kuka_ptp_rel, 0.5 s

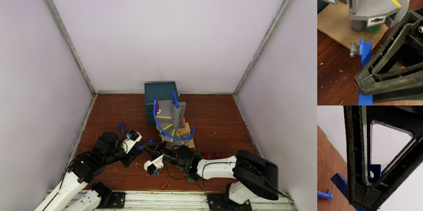R joints 62 90 32 57 -6 -71, 192 100 202, 37 93 -1, 32 -11 94, 10. L joints -34 40 45 -43 17 7, 175 135 214, 47 -65 -60, -76 -64 9, 31. Camera -110 35 874, 64 1 -77, 2 -100 0

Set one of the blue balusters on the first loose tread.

R: GRIP(0.0)
L: PTP_REL {A1 0.08, A2 0.03, A3 -0.06, A4 0.09, A5 -0.05, A6 0.05}
L: GRIP(0.0)
